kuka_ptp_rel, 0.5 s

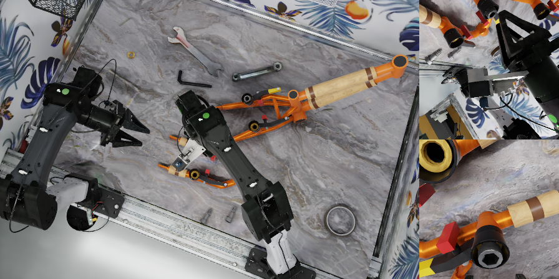R joints 53 122 108 -73 2 -105, 262 31 98, 4 3 -100, 38 93 4, 32. L joints 7 71 60 -83 60 -44, 191 181 221, 6 -86 -50, 78 -27 56, 39. Camera 15 -73 1181, 23 8 -97, 35 -94 0

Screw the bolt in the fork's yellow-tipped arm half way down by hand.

R: PTP_REL {A1 0.01, A2 0.26, A3 -0.21, A4 0.23, A5 0.02, A6 -0.02}
R: GRIP(32.9)
L: GRIP(39.8)
